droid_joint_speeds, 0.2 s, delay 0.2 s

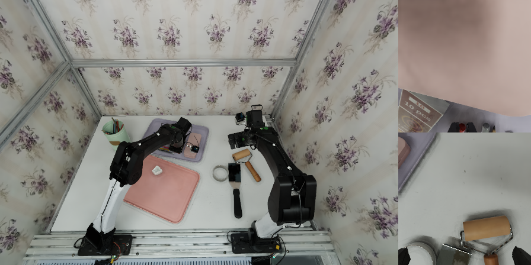R joints 2 91 76 -42 -6 -11, 404 -267 186, 55 14 -82, 25 -97 1, 84. L joints -33 140 117 -49 -13 78, 478 36 36, 39 1 -92, -87 33 -36, 4. Camera -138 -63 878, 65 -2 -76, -2 -100 1

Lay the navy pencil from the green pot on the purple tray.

[0.00, 0.00, 0.00, 0.00, 0.00, 0.00, 0.06, 0.00, 0.01, 0.01, -0.01, 0.01, 0.01, 0.75]
